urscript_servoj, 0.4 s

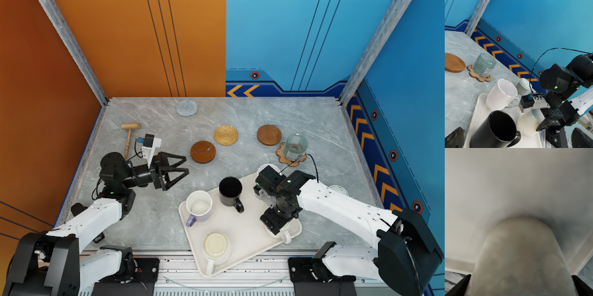R joints 41 77 46 -62 0 1, 141 -181 63, -4 -3 -100, 64 -77 0, 81. L joints -6 69 23 46 68 -35, 256 120 229, 27 -96 -1, -78 -22 59, 92. Camera -90 1 847, 55 0 -84, 0 -100 0
servoj([0.7070, 1.3366, 0.7996, -1.0833, -0.0075, 0.0146]) # right
rq_move(33) # right
servoj([-0.1026, 1.2087, 0.3929, 0.8029, 1.1953, -0.6173]) # left
rq_move(4) # left

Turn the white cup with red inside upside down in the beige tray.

servoj([0.7092, 1.3573, 0.7653, -0.9938, -0.0075, 0.0170]) # right
rq_move(0) # right
rq_move(0) # left
